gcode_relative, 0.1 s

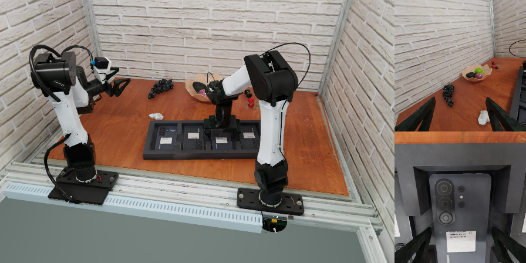R 294 -125 27, 25 2 -97, 17 -99 2, 91. L 360 286 228, 78 -61 10, -58 -78 -24, 76. Camera -601 -174 701, 80 13 -59, 16 -99 0

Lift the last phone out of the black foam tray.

T1 G91 G1 X-1.2 Y-1.3 Z4.3 A-0.4 B0.3 C0.3 S91.1
T2 G91 G1 X0.0 Y0.0 Z0.0 A0.0 B0.0 C0.0 S76.7
